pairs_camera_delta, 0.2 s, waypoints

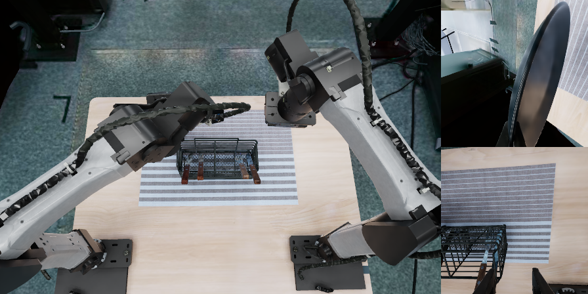R 132 -62 646, -9 17 98, 100 4 8, 36. L -117 -92 625, -13 -44 89, 2 90 44, 4. Camera 814, 1 -30 -95

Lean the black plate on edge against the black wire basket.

R: position x=+31 y=-5 z=-19 rotation rx=+3.2 ry=-1.1 rz=-2.7 grip=+1 | L: position x=+48 y=+1 z=+2 rotation rx=+2.7 ry=+3.1 rz=+0.6 grip=-4
